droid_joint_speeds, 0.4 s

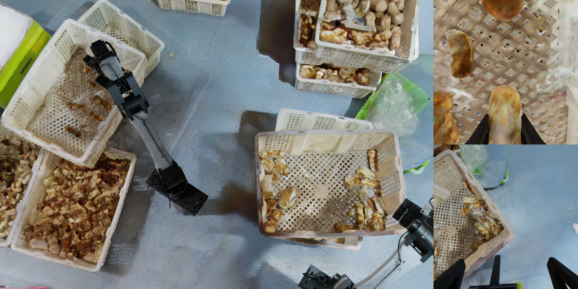R joints -13 77 98 -84 -5 -11, 279 -362 679, 46 -2 -89, -3 -100 1, 94. L joints 63 157 119 -42 -6 -25, 224 793 251, -2 19 -98, 100 -2 -2, 34. Camera -241 -17 2209, 24 16 -96, 56 -83 0

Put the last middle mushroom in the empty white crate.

[0.00, 0.00, 0.00, 0.00, 0.00, 0.00, 0.00, 0.00, 0.04, 0.00, 0.03, 0.00, 0.00, 0.68]
